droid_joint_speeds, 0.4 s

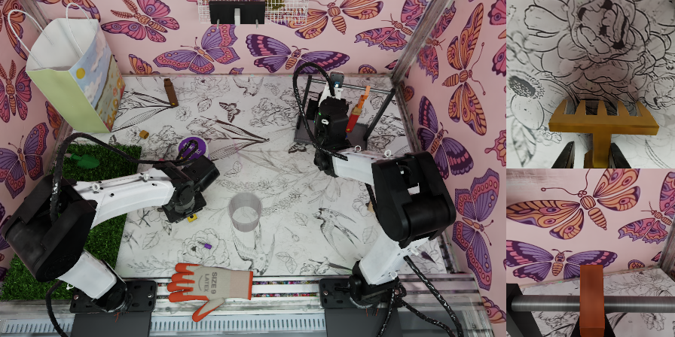R joints 16 102 50 45 27 2, 497 -246 202, 97 -19 -12, -20 -98 0, 10. L joints -43 95 51 -44 -14 -71, 222 151 28, 18 14 -97, 50 -87 -3, 28. Camera -93 -21 849, 47 -2 -88, -2 -100 2

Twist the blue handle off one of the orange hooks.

[0.18, 0.00, -0.01, 0.01, 0.01, 0.00, 1.00, -0.06, -0.20, 0.02, 0.20, -0.08, 0.24, 0.69]
